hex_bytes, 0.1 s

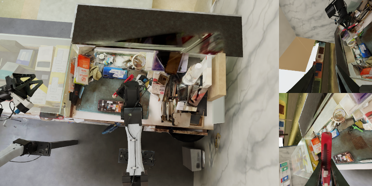R -73 911 229, -28 70 65, 63 65 -43, 20. L -416 738 211, 91 1 42, 7 98 -19, 50. Camera 1186, 0 98 21, 100 0 0

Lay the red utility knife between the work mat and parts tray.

8108BE8017AA7C279DFFF800800800800800800741
